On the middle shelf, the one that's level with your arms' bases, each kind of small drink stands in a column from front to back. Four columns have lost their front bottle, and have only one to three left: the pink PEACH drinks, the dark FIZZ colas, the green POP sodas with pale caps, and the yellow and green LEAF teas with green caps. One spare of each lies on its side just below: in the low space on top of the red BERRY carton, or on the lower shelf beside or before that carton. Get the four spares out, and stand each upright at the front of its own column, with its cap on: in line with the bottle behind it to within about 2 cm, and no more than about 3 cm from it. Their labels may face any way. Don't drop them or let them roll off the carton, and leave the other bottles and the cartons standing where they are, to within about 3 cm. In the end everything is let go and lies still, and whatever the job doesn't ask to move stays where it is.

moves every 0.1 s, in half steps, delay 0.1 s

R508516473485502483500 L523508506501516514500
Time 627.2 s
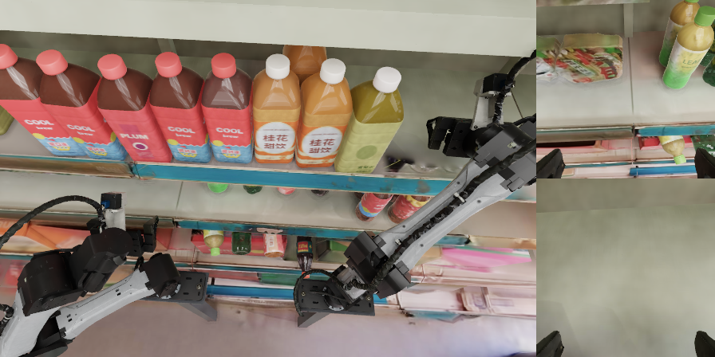C561 R597625349504555584600504493093 L424670320508554584599501490093

R518530448471504464500 L545518514500532526500
R523536418458504447500 L570530520501548542500
R523534396449502438500 L584536525502558552500
R520528384442498435500 L594540526503562558500
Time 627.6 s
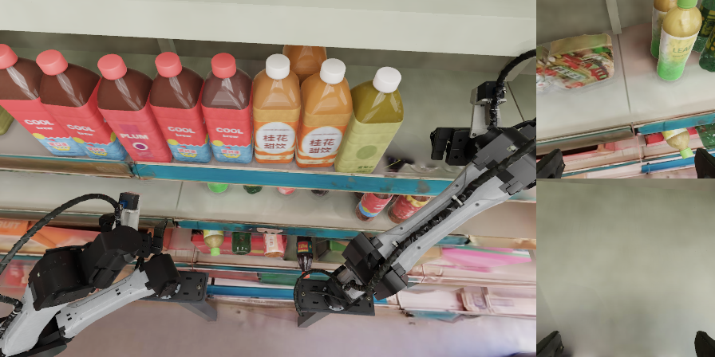C561 R600628342516563576599486491093 L430675322512556582596514476093

R520530382438494435500 L599540528505566558500
R518534382433492439500 L596540526507564556500
R516536380429490444500 L592540526508560551500
R508536383425486448500 L591544529508556548500
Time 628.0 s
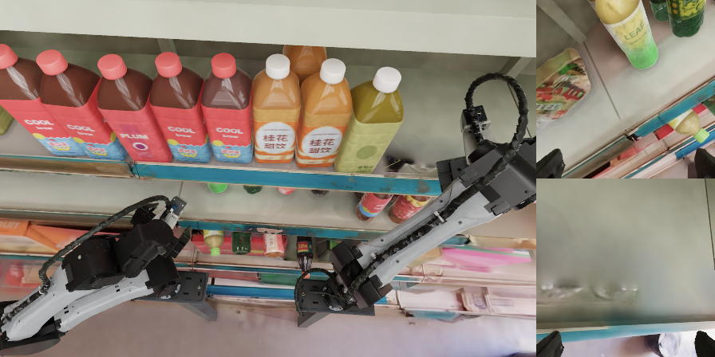C561 R604630325538572558589454500093 L443683326518562576575541449093

R500536384422484452500 L593546528510554545500
R487538393420478458500 L597552528514552543500
R477538398419474465500 L602554526518552543500
R465542411421468470500 L612562515524554542500
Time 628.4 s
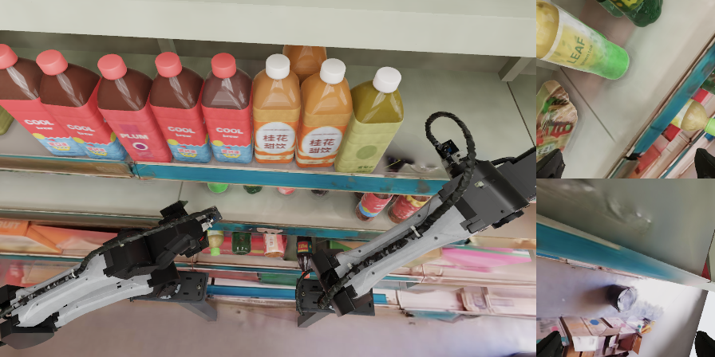C561 R603635310553578535574438527093 L456695329519568571545558432093

R453548420422464474500 L617566508530552542500
R441560441428456482500 L614564499533548537500
R434568459433450486500 L608558495537542531500
R429582490443440493500 L602546494540536521500
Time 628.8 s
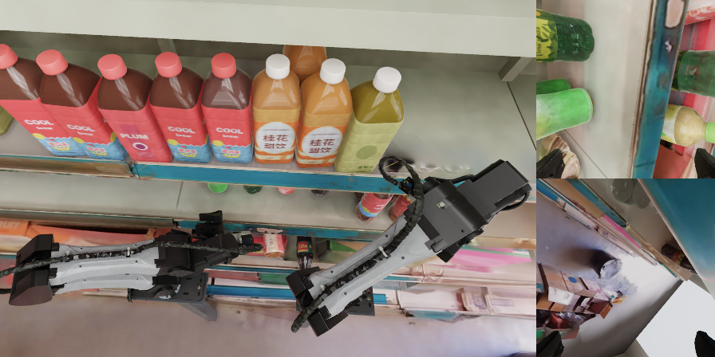C561 R595642301558579519557444560093 L471711327520569569501571429093

R423590510452434498500 L596540492539534515500
R439578515462444503500 L592536490541530511500
R454558508472458502500 L590534491541528509500
R479530494482480499500 L587536489543528508500
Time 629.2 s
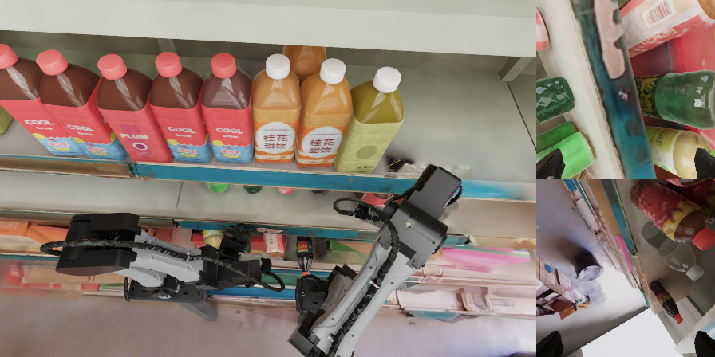C561 R583655305551583523528459587093 L483723323522562575471578444093

R491514489488492499500 L587534487545526506500
R497506486492498499500 L595530484547526504500
R497504486494498499500 L597532484548524502500
R497506488494500499500 L581540485549522508500
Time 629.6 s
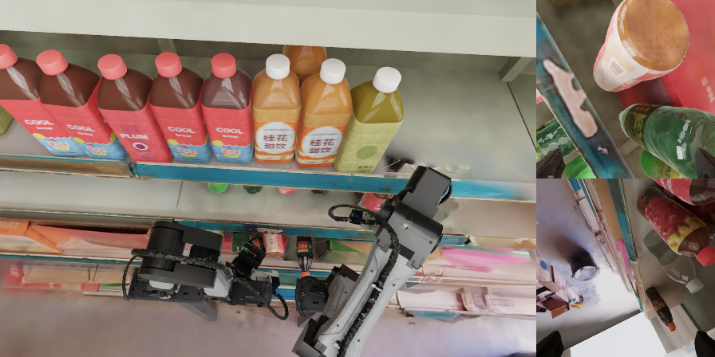C561 R581657306550583523523462590093 L493735320527551582451581466093

R495506488494500500500 L563550487549520514500
R497504490 L543542490541516515500
R497504492 L530534494535512513500
R498502494 L518510499525506506500
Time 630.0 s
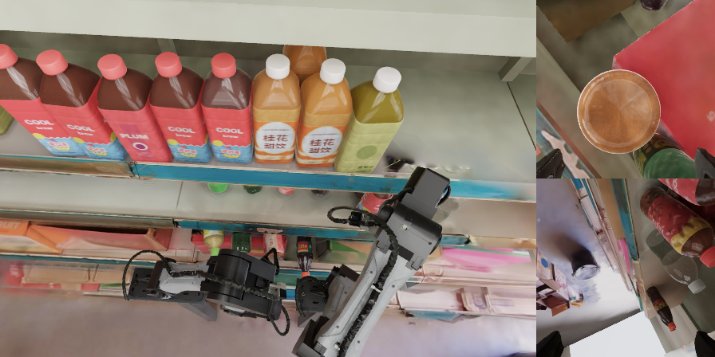C561 R581658305551583521522463590093 L501746317533539586440579487093

L510496501516502501500
L502488504512500499500
L498490504508498499500
L496494504508498501500
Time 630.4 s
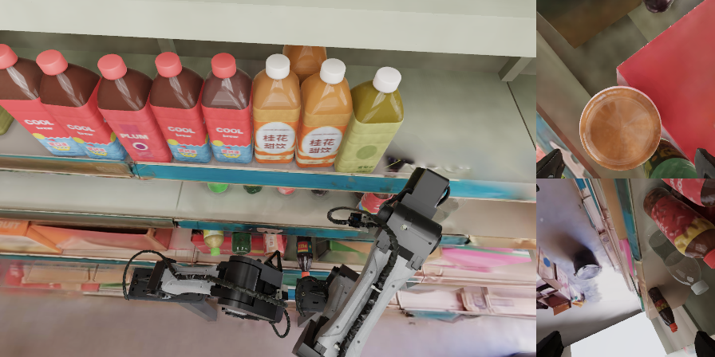C561 R581658304550584520523465591093 L504748317535533588438579495093

L494496504508498501500
L496496502506498501500
hold
hold
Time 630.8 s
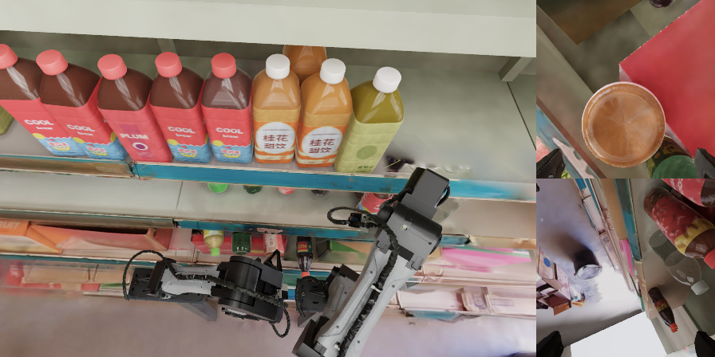C561 R581658304550584520523465591093 L503747317534531589438579497093

hold
L496502500
L496504500
hold
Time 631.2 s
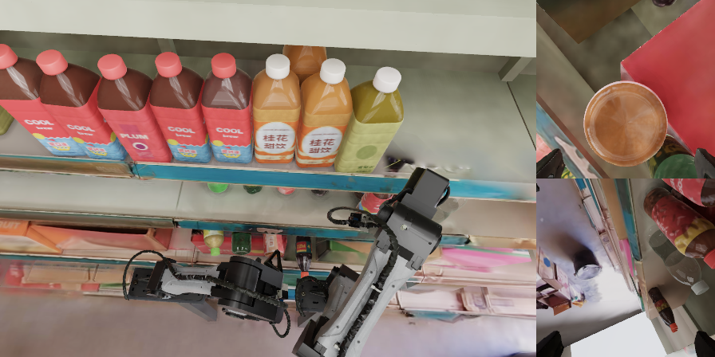C561 R581658304550584520523465591093 L503746317534530589438578497093

hold
hold
hold
hold
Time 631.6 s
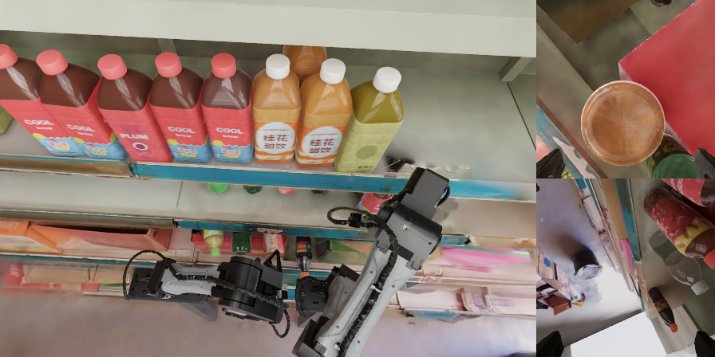C561 R581658304550584520523465591093 L503747317534530589438578497093

L514500505498502494500
L527498510497504490500
L534502521497506490500
L537502529495506492500
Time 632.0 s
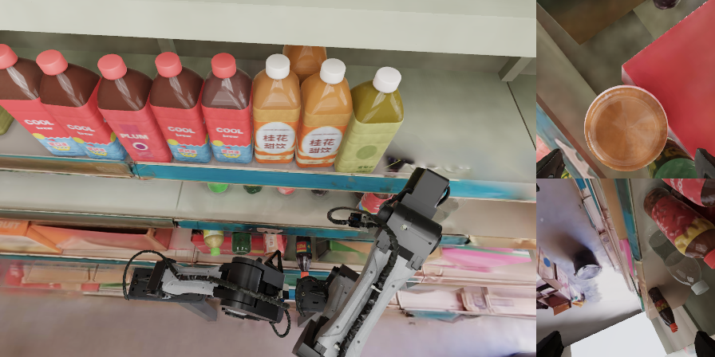C561 R581658304550584520523465591093 L504747318535529589440580498093

L529506540498504498500
L528508544498504500500
L521510538498504502500
L519508533498504502500
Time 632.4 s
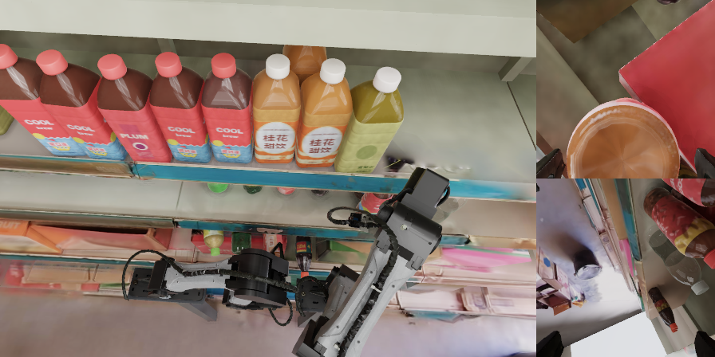C561 R581658304550584520523465591093 L506749324533529590440580497093

L519502516
L519498506498506498500
L516498501498506498460
L514498501498506498460
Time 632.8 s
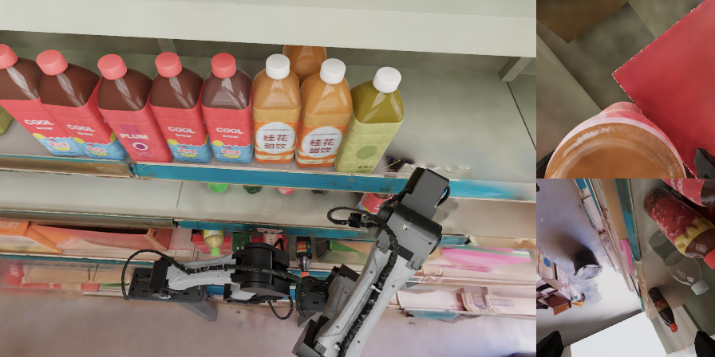C561 R581658304550584520523465591093 L506750328532530590438578496084

L514498501498504498460
L506504500496506502460
L506502500498504500460
L506502500498504500460
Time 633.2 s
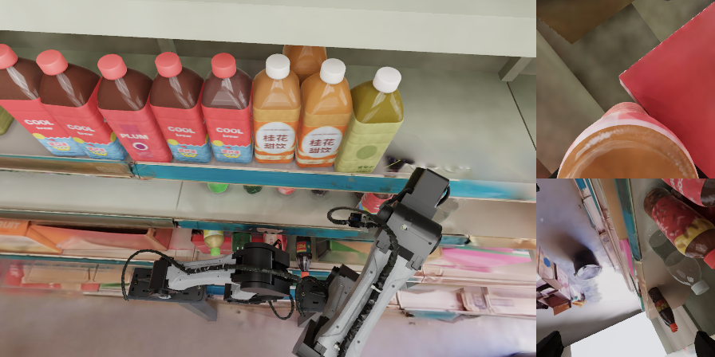C561 R581658304550584520523465591093 L507750328533529590438579497062

R484526505496486502500 L506474501502498496490
R467552511493474507500 L504448504507494489490
R439582517487454513500 L507450487505502494490
R422596523484442519500 L513454469506508496490
